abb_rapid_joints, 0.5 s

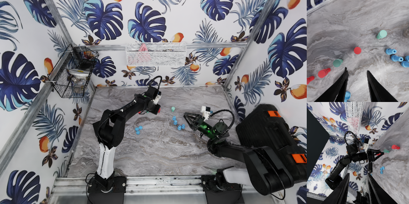R joints 13 74 14 69 -38 82, 297 -132 231, 63 77 12, 25 -6 -97, 40. L joints -31 119 95 -38 1 0, 438 41 103, 40 -25 -88, -52 -86 1, 45. Camera -130 45 881, 63 0 -77, -1 -100 -2
T_ROB_R: MoveAbsJ [12.7,73.9,14.1,68.8,-37.7,81.6], vmax, fine, tool0;
T_ROB_R: g_MoveTo 39.8;
T_ROB_L: MoveAbsJ [-31.0,119.1,95.0,-37.5,1.4,0.1], vmax, fine, tool0;
T_ROB_L: g_MoveTo 45.4;

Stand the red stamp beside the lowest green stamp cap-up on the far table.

T_ROB_R: g_MoveTo 39.7;
T_ROB_L: MoveAbsJ [-30.9,114.9,92.7,-37.2,1.4,-0.2], vmax, fine, tool0;
T_ROB_L: g_MoveTo 45.6;
